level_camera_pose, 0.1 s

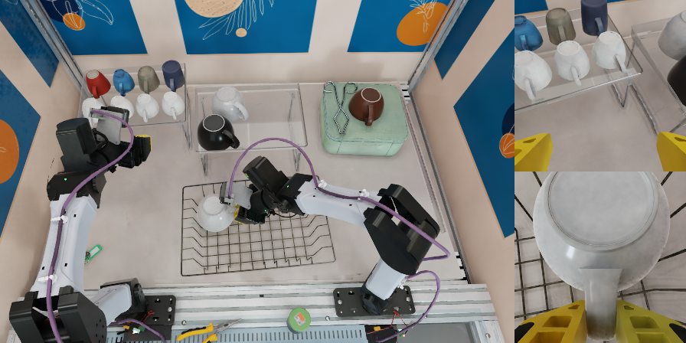R -50 880 373, -62 79 7, 11 -1 99, 16. L -308 703 495, 20 51 84, 97 -1 -23, 70. Camera 964, 0 87 49, 100 0 0
R488720343438579507511499599016 L423676374520551584597499477070

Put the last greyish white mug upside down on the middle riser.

R486714344434574509510497599000
